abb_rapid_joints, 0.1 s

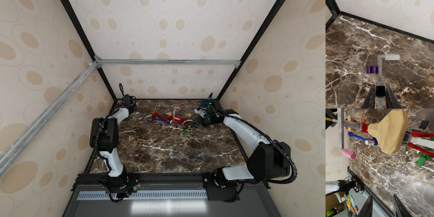R joints 7 87 68 -53 -45 9, 301 -150 191, 13 74 -66, 14 -68 -72, 31. L joints -1 111 76 -8 -10 -16, 526 323 123, 72 15 -68, 30 -95 10, 16. Camera -55 63 793, 65 -1 -76, -1 -100 1
T_ROB_R: MoveAbsJ [6.9,86.8,67.7,-52.7,-45.3,9.5], vmax, fine, tool0;
T_ROB_R: g_MoveTo 31.1;
T_ROB_L: MoveAbsJ [-1.5,111.1,76.4,-8.3,-9.8,-16.4], vmax, fine, tool0;
T_ROB_L: g_MoveTo 15.7;

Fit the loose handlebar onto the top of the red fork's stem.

T_ROB_R: MoveAbsJ [1.5,83.6,63.7,-57.7,-51.7,-1.6], vmax, fine, tool0;
T_ROB_R: g_MoveTo 31.8;
T_ROB_L: MoveAbsJ [-4.8,106.5,75.1,-5.1,-13.2,-16.3], vmax, fine, tool0;
T_ROB_L: g_MoveTo 0.0;
